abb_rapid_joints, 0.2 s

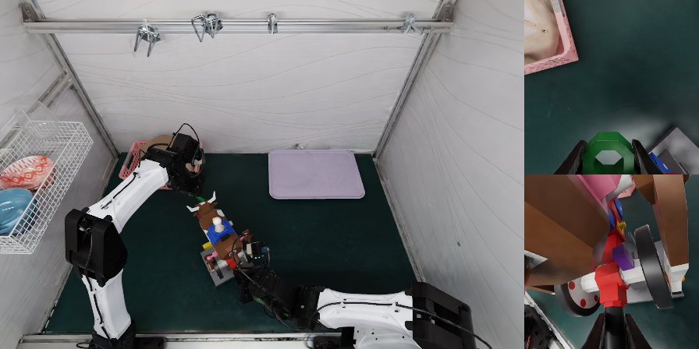R joints 76 67 27 9 24 44, 168 -2 140, 61 63 -48, 43 -77 -47, 19. L joints -19 112 104 -59 -3 -1, 435 158 170, 36 -7 -93, -26 -96 -3, 40. Camera -125 -61 900, 65 -1 -76, -1 -100 0
T_ROB_R: MoveAbsJ [75.8,67.2,27.2,9.4,24.1,43.5], vmax, fine, tool0;
T_ROB_R: g_MoveTo 19.0;
T_ROB_L: MoveAbsJ [-18.5,112.5,104.4,-59.0,-3.5,-1.2], vmax, fine, tool0;
T_ROB_L: g_MoveTo 39.5;

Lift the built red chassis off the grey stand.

T_ROB_R: MoveAbsJ [76.1,65.4,28.9,9.1,27.1,44.9], vmax, fine, tool0;
T_ROB_R: g_MoveTo 0.0;
T_ROB_L: MoveAbsJ [-18.7,111.1,106.5,-57.8,-2.2,-2.0], vmax, fine, tool0;
T_ROB_L: g_MoveTo 0.0;
